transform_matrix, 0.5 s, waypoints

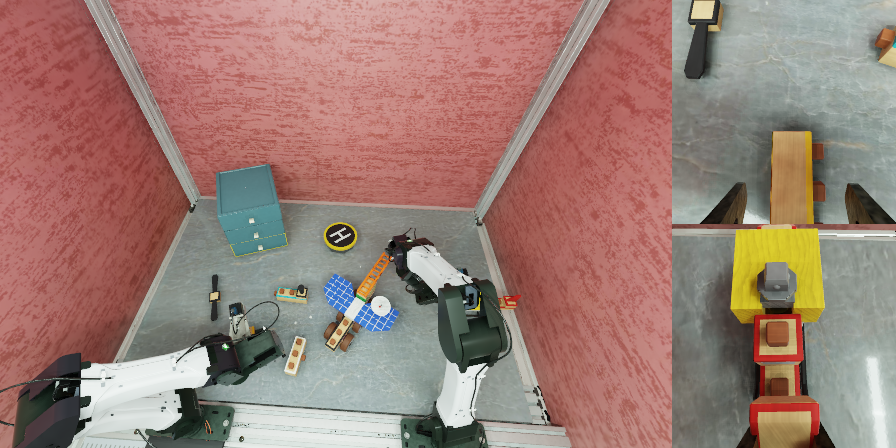R 335 -328 89, 1 -64 -77, -100 -2 0, 30. L 187 201 71, 60 20 -77, 31 -95 0, 61. Camera -78 -48 896, 63 3 -77, 6 -100 1
right matrix: 0.018 -1.000 0.012 0.335 -0.770 -0.021 -0.638 -0.328 0.638 0.002 -0.770 0.089; gripper: 0.030
left matrix: 0.735 0.306 0.605 0.187 0.235 -0.952 0.195 0.201 0.636 -0.001 -0.772 0.071; gripper: 0.061

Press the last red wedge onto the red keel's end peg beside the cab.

right matrix: 0.023 -1.000 0.020 0.338 -0.771 -0.030 -0.636 -0.344 0.636 -0.001 -0.772 0.085; gripper: 0.000
left matrix: 0.734 0.306 0.607 0.187 0.235 -0.952 0.195 0.201 0.637 -0.001 -0.771 0.071
